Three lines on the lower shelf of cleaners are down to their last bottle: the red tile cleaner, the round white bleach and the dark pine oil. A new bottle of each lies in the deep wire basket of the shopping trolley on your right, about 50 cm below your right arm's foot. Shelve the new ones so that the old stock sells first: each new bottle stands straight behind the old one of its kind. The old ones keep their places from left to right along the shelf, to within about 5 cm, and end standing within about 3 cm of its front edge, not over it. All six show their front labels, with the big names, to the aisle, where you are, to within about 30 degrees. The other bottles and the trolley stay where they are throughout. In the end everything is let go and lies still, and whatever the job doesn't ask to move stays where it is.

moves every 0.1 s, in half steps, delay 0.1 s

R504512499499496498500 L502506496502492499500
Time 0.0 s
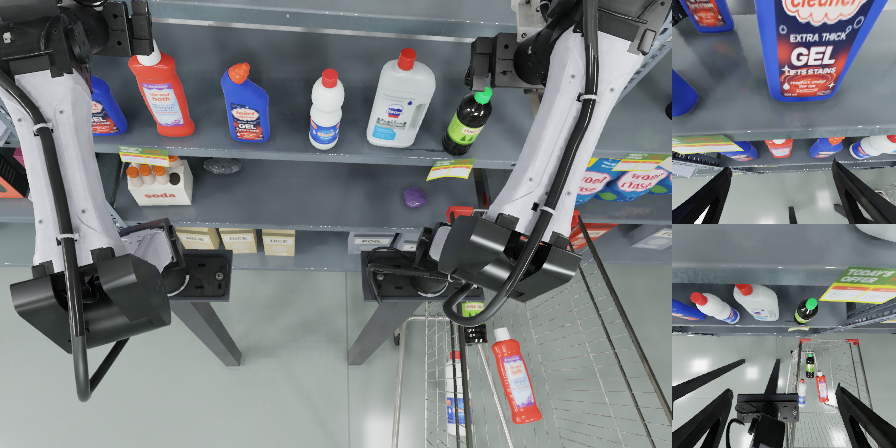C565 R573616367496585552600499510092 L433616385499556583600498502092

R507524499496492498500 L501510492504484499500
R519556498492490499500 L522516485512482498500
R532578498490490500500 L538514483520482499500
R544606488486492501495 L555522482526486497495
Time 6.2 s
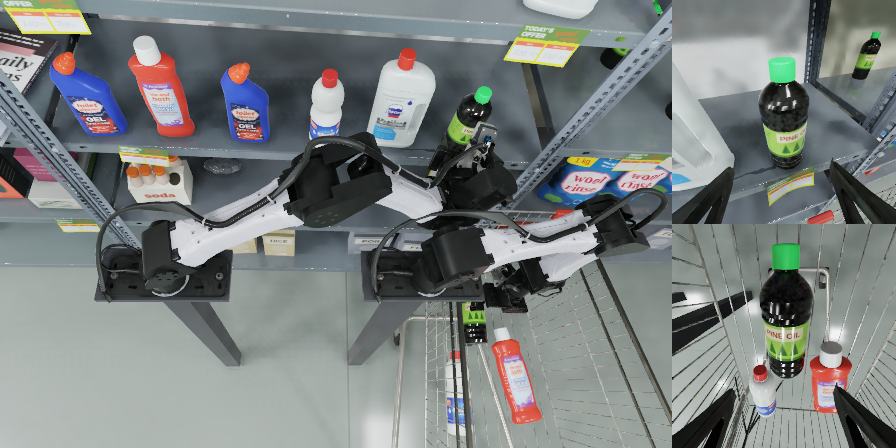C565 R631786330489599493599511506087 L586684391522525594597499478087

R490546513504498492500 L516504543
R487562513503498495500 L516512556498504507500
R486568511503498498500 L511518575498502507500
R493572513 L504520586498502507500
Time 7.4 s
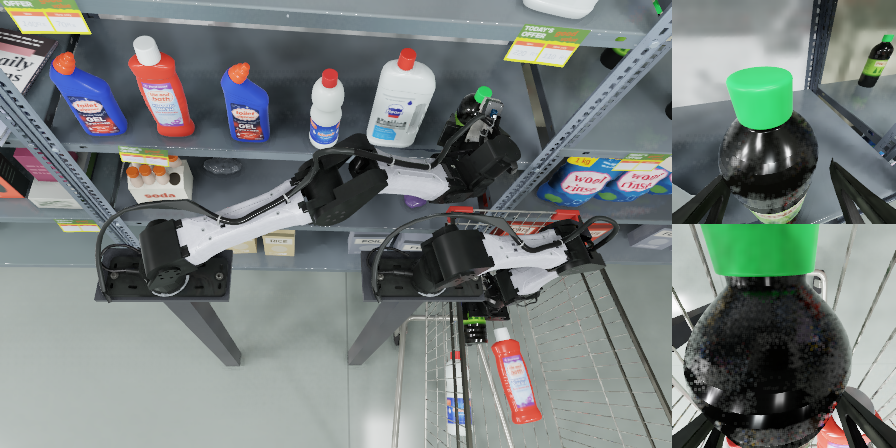C565 R631810331497600494600503506087 L593686408522524595598497478087

R490500510 L494508518498502507500
R490500510 L494508518498502507500
R490500510 L494508518498502507500
R492500509 L492506516
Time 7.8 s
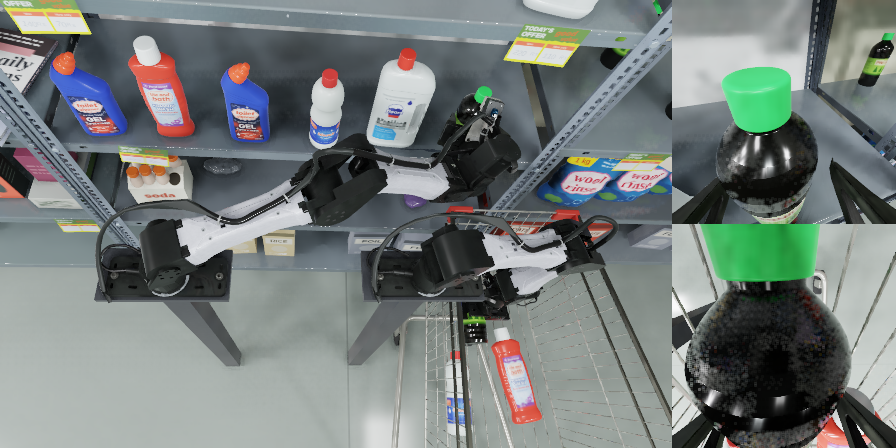C565 R631810331497600494600504506087 L593686408522524595598497478087

R495500507 L495506509
R498500504 L500504503
R497500502 L500502497
L502502496
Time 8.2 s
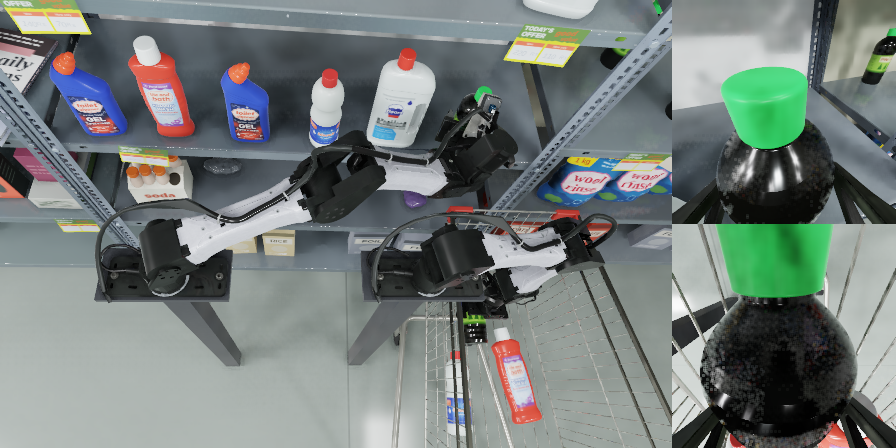C565 R630810332496600494600505506087 L592687411522525594597499478087

L500502497
hold
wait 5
R500498500499500498460 L500502497500500500460
R500498500499500498460 L500502497500500500460
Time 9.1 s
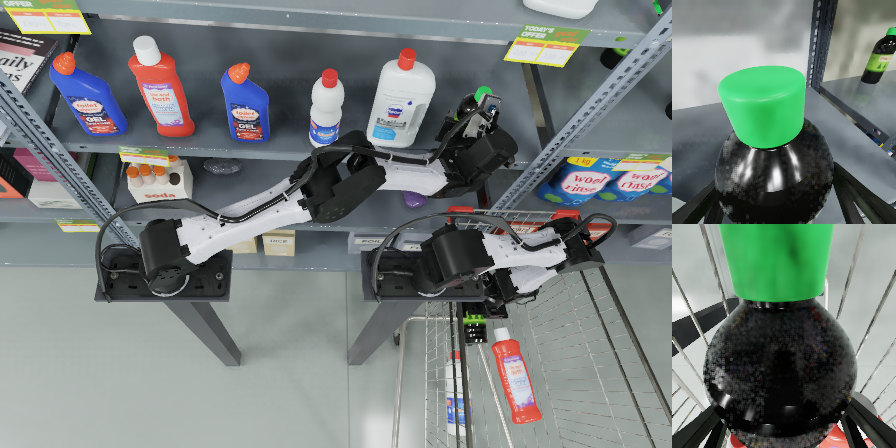C565 R630811332495600495600505506078 L592687411522525594597499478077

R500498497500500500460 L500502497500500500460
R502498499500500500460 L500502497500500500460
R502498499500500500460 L502502496500502500460
R509490498499500498490 L503466500502500493490
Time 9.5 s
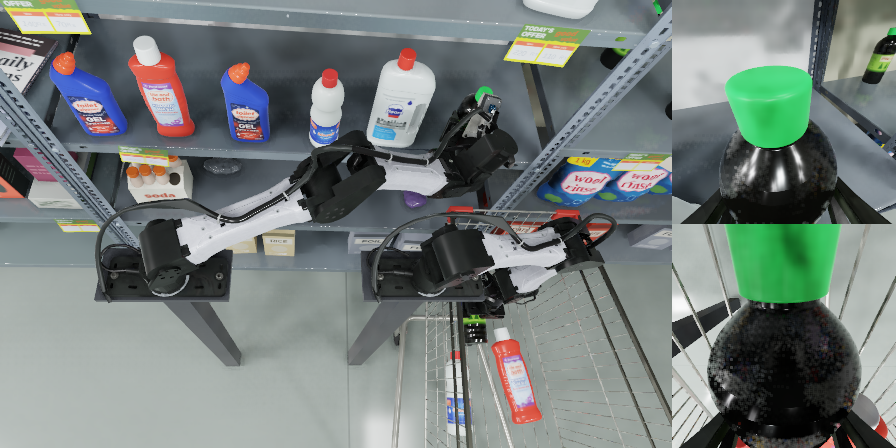C565 R630811332495600495600505507067 L592687411521525594598499478067

R516482500499500496490 L505430503507498487490
R520460502 L502416499506498488490
R518442504 L501402494506498488490
R524406511503502495490 L492384481504500489490
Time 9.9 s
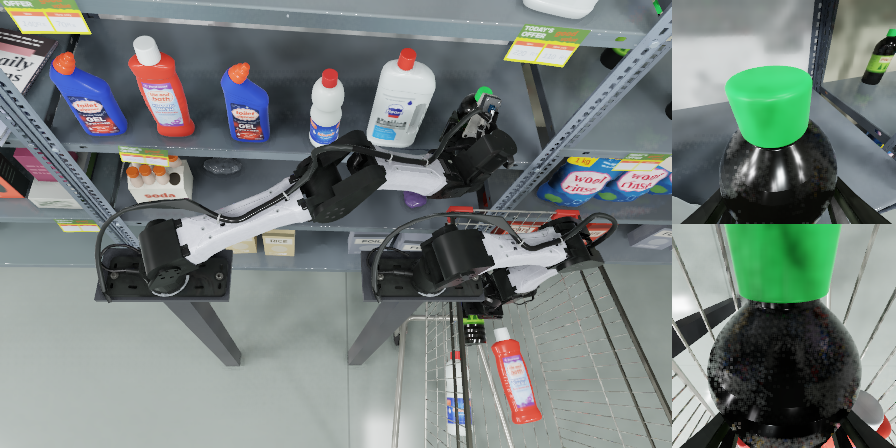C565 R627809331494600494600507507067 L592687411522525594598499478067

R546378525507504489490 L485366471506502488490
R556352542516504485490 L474354454507506487490
R558340556522506483490 L471344441508508481490
R539334569530506486490 L463340435509512480490
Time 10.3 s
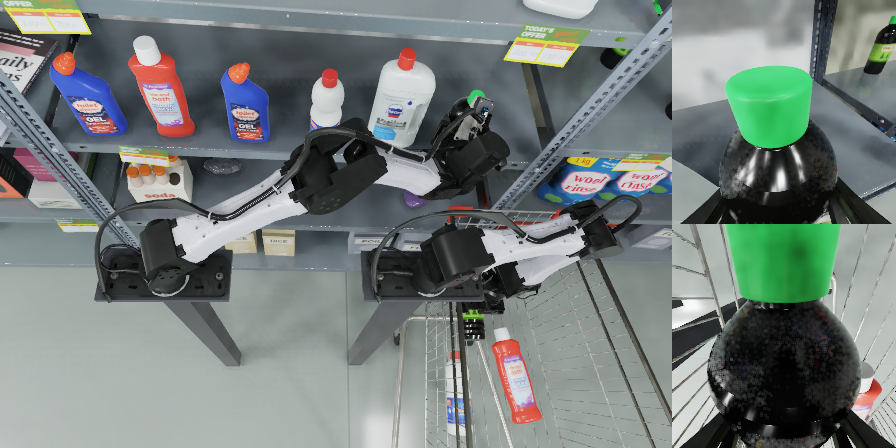C565 R623793332492600497600508506067 L586687406523530593597504475066

R518336575533508489490 L459334433511514476490
R506338582539508492490 L446334441511514476490
R504340589544510491490 L437334450512514473490
R505340596548510490490 L425340460512516473490
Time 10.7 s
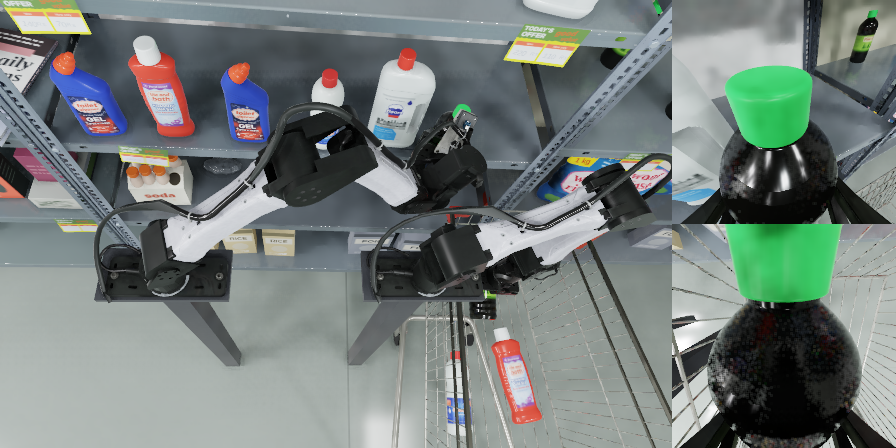C565 R622767341494599510600505504067 L575683394531533589594506465066

R505338603550510489490 L416352465512518473490
R501338607553512489490 L401370472513518477490
R496338608554512491490 L392386476511518478490
R489340606556512494490 L389400489511514481490
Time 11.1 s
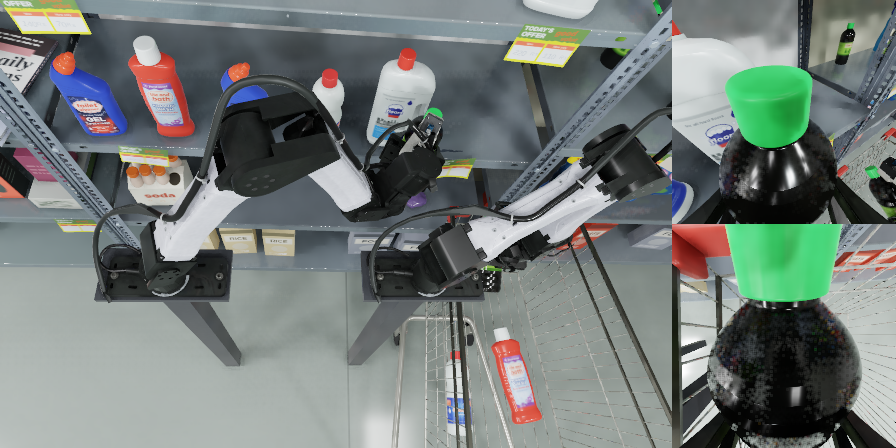C565 R618743353499595530600501501067 L558677384543533584589503454066

R482340606556512496490 L392406499511510481490
R475340604557512498490 L424412504511506481490
R468338605557512498490 L451416503511504481490
R459340599557512501490 L486414508513502477490
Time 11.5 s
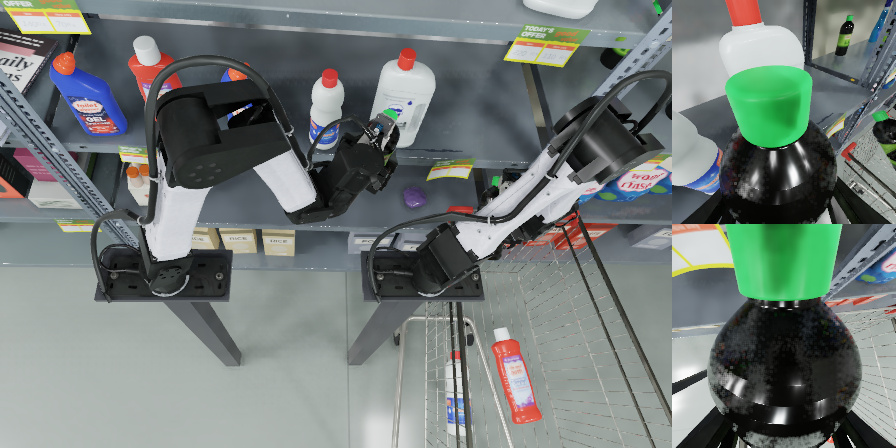C565 R612721365505586550600497496067 L538677381546536581586504449066

R455342597557512501490 L503412513514500476490
R452342594558510502490 L511408517514498476490
R450342591557508501490 L509410518514496476490
R451354580552504502490 L508410519514494476490
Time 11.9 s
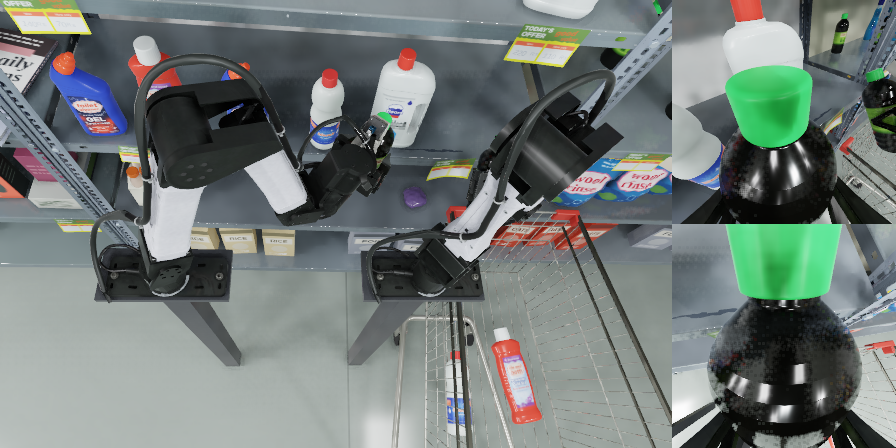C565 R605702376509574566600496492067 L537677380548536580584504447066

R454368567548502500490 L506410521514494476490
R466402547537502501490 L505418519511494478490
R476428531527502502490 L504438515509496485490
R497448522519504498490 L506464511505496491490
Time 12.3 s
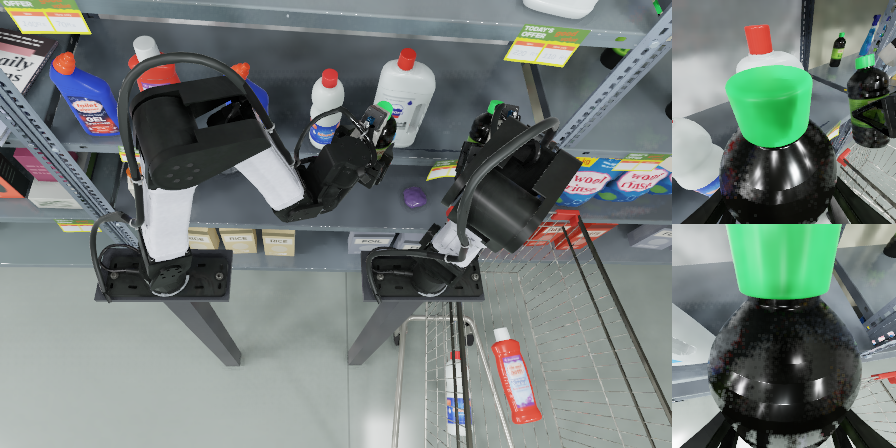C565 R594684385507558581600498492067 L537669381550530581585500447066

R508454519516504495490 L508482507503498495490
R512456518513502494490 L507488505
R512456518515502493490 L505492503
R511454520515500493490 L504496502
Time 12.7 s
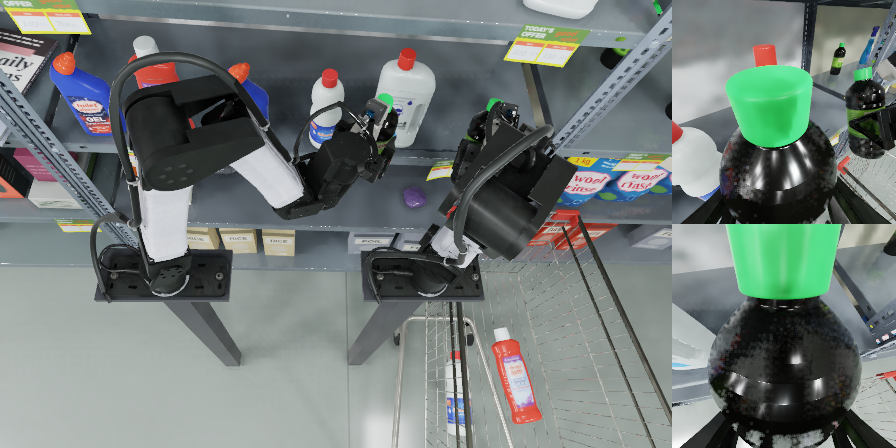C565 R593684385507558581600501490067 L537666382550527582586499448066

R512454521515500490490
R511460520514500492490
R510470515511500494490
R509478511508500497490
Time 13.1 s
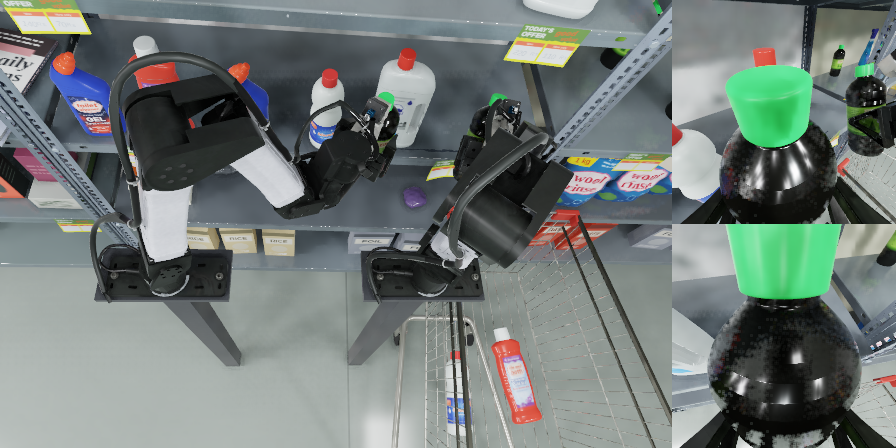C565 R593681386509554584600499490067 L538666383550527582586499448066

R507484509
R507484509
R506488508
R503490508
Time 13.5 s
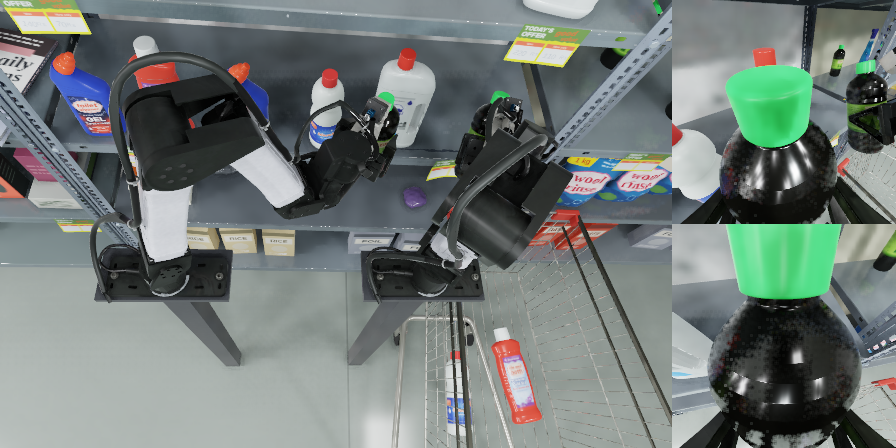C565 R594679387509553584599498490067 L538666383550526582586499448066

R501494504
hold
hold
hold
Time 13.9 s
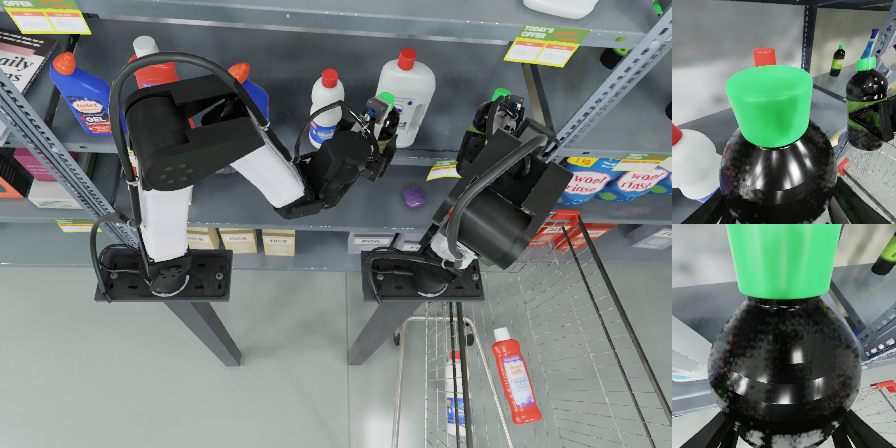C565 R594679387510552585599498490067 L538666383550526582586499448066

hold
hold
R496498508503496500490
R493498513505490503490
R493500526509486505490
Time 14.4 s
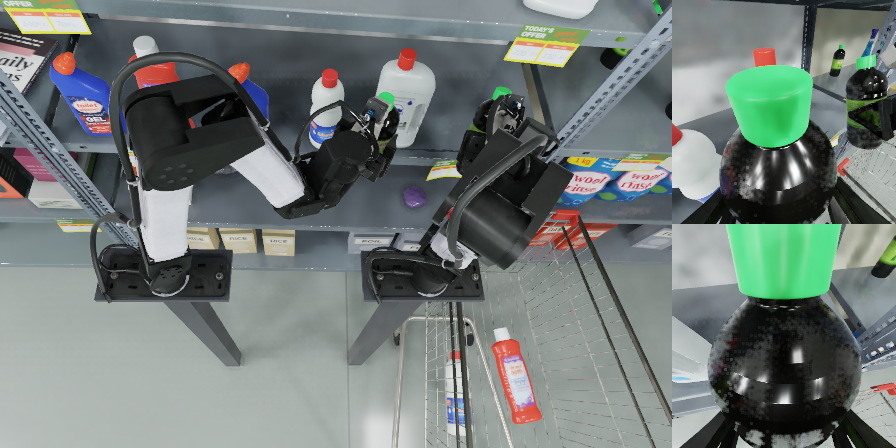C565 R594677388509550586600497491067 L538666383550526582586499448066

R492508535513482507490
R496514547516478508490
R497518551519476511490
R499524557520476512490
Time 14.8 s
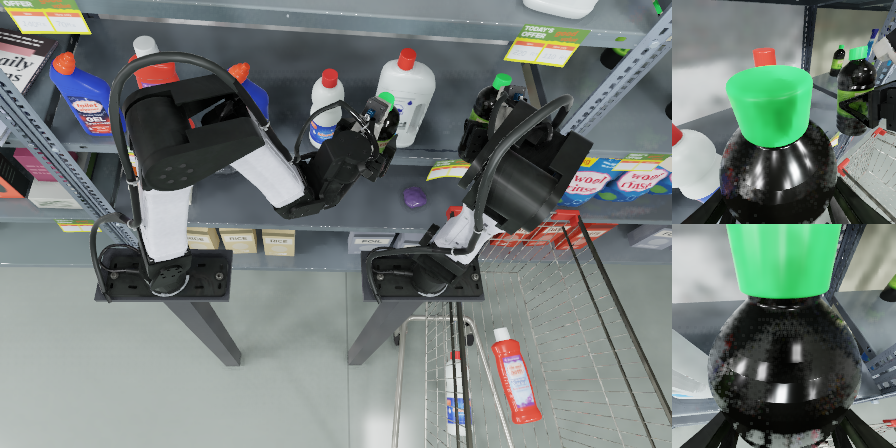C565 R595675397501539592600497501067 L538666383550526582586499448066

R498526558521474514490
R498534565520474512490
R498540571520476512490
R494548576519478511490
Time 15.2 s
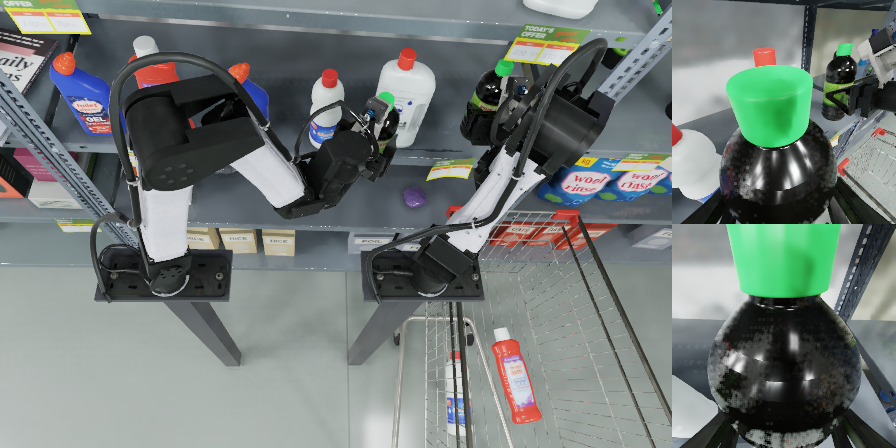C565 R597676408490524597599496512067 L538666383550526582586499448066

R488556578513480510490
R477560574506484511490
R472556568502488509490
R476550550498494507490
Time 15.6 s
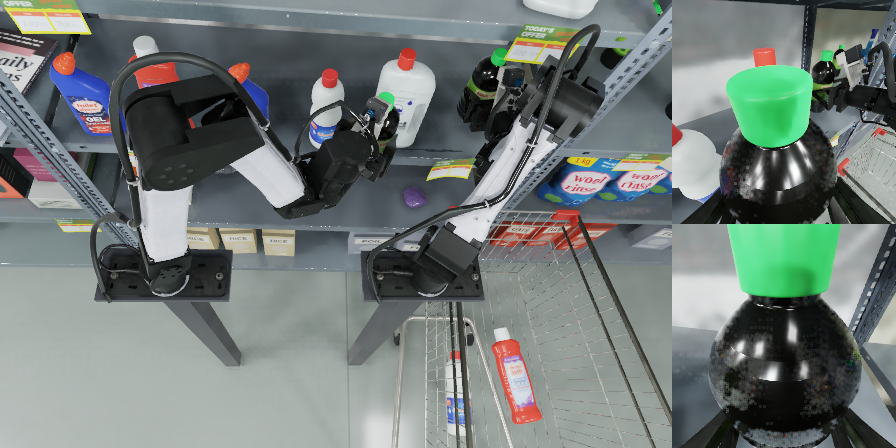C565 R598681425478509597597493523067 L538666383550526582586499448066

R480546536495498507490
R488544520494502505490
R494544512494506505490
R500544503491508505490
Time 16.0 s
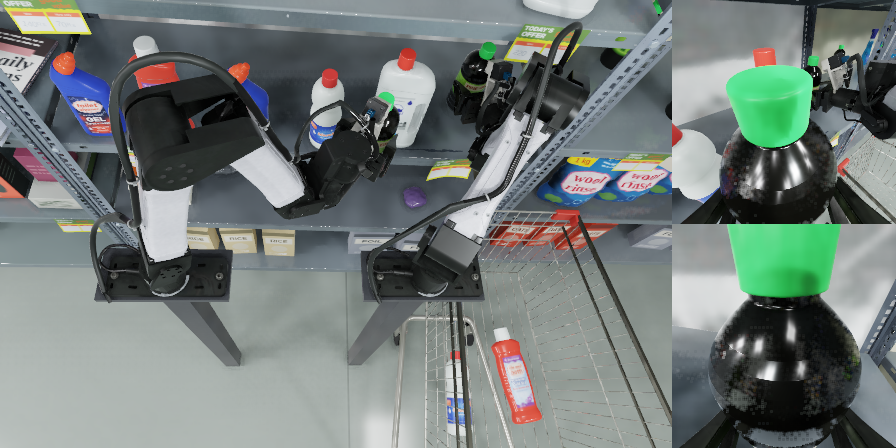C565 R595685432472506596596493528067 L538666383550526582586499448066

R502544499491508505490
R503540495491508505490
R503536495492508503490
R502532493492508503490
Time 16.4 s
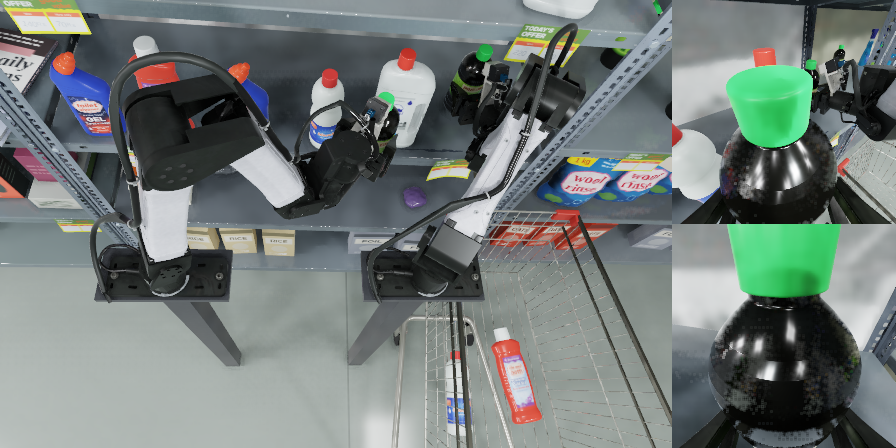C565 R594687433472506596596494529067 L538666383550526582586499448066

R502528493492508503490
R502528493492508503490
R502528493492508503490
R502528493492508503490
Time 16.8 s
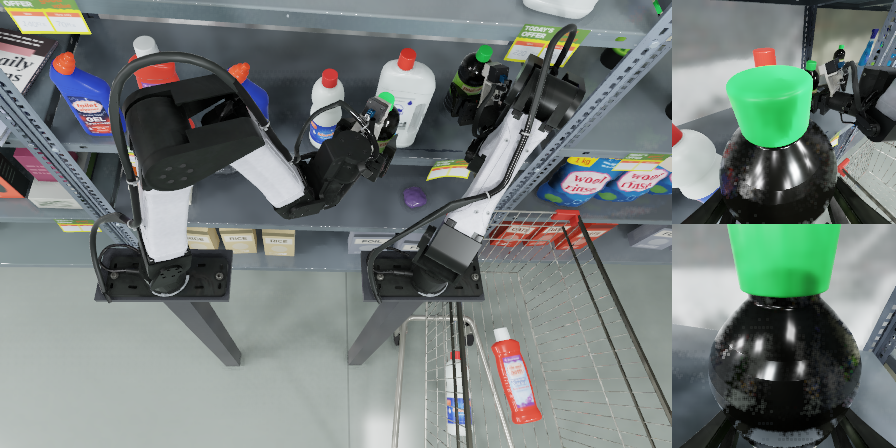C565 R594688433472506596596494529067 L538666383550526582586499448066

R502524493492508503490
R502516493494506502525
R499512493494504502525
R497512492494500502521
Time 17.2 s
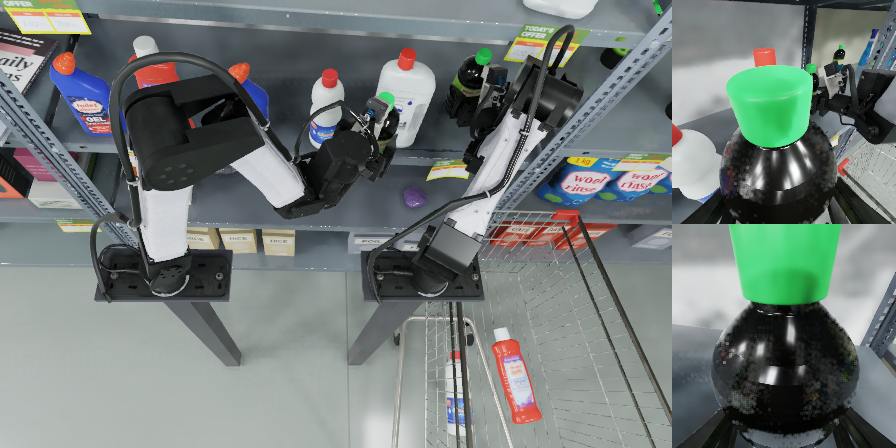C565 R595689433475507596596494526070 L538666383550526582586499448066

R495516491492500503500
R495516491492500503500
R495514491494500502500
R498508494
